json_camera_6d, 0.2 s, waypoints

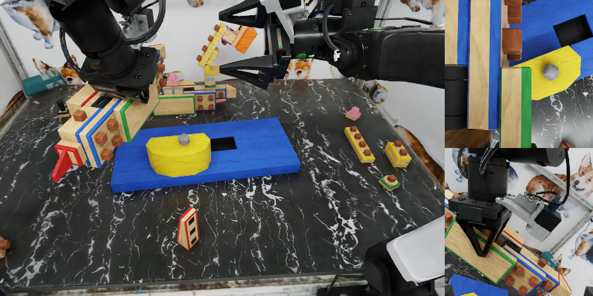R 6 -163 439, -100 5 1, -4 -97 24, 89. L -142 -90 486, 9 35 93, 97 16 -16, 16. Camera 505, 0 -74 -67
{"right": {"position": [0.006, -0.163, 0.439], "rotation": [-0.023, -0.237, -0.971, -0.045, -0.970, 0.237], "gripper": 0.089}, "left": {"position": [-0.142, -0.090, 0.486], "rotation": [0.205, -0.924, 0.324, 0.974, 0.161, -0.157], "gripper": 0.016}}

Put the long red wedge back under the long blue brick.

{"right": {"position": [-0.003, -0.170, 0.461], "rotation": [0.013, 0.215, -0.977, -0.011, -0.977, -0.215], "gripper": 0.090}, "left": {"position": [-0.142, -0.091, 0.485], "rotation": [0.208, -0.926, 0.316, 0.974, 0.166, -0.154], "gripper": 0.000}}
